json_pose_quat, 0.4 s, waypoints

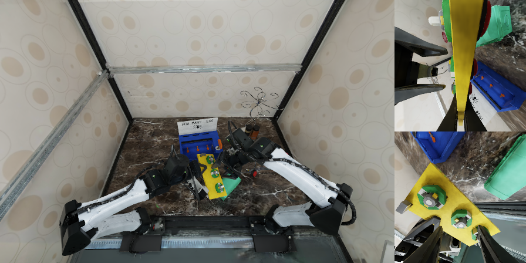R 177 -50 247, 1 57 -82, -42 -74 -52, 60. L 192 14 243, 48 -72 -50, 1 57 -82, 8. Camera -135 40 883, 65 1 -76, 0 -100 -1
{"right": {"position": [0.177, -0.050, 0.247], "rotation": [0.294, -0.931, 0.207, 0.060], "gripper": 0.060}, "left": {"position": [0.192, 0.014, 0.243], "rotation": [0.219, -0.111, 0.858, -0.451], "gripper": 0.008}}

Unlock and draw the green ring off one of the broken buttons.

{"right": {"position": [0.178, -0.042, 0.232], "rotation": [0.292, -0.929, 0.220, 0.062], "gripper": 0.061}, "left": {"gripper": 0.000}}
